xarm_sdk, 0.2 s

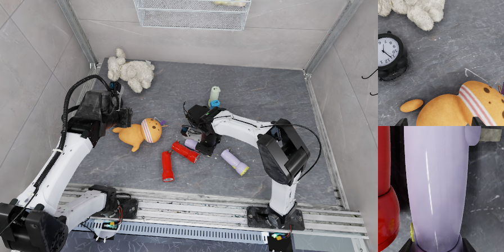R 247 -48 30, 2 0 -100, 92 -39 1, 43. L 306 274 186, 69 -6 -72, -9 -100 0, 61. Camera -113 8 840, 50 3 -87, 6 -100 1
right.set_servo_cartesian([246.7, -48.1, 29.8, 179.2, -0.6, 67.0])
right.set_gripper_position(389)
left.set_servo_cartesian([305.7, 274.2, 185.7, -179.6, -43.8, -5.5])
left.set_gripper_position(554)

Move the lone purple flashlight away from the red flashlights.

right.set_servo_cartesian([244.4, -49.6, 28.2, 179.6, -0.2, 66.5])
right.set_gripper_position(0)
left.set_servo_cartesian([305.7, 274.2, 185.6, -179.6, -43.7, -5.5])
left.set_gripper_position(563)
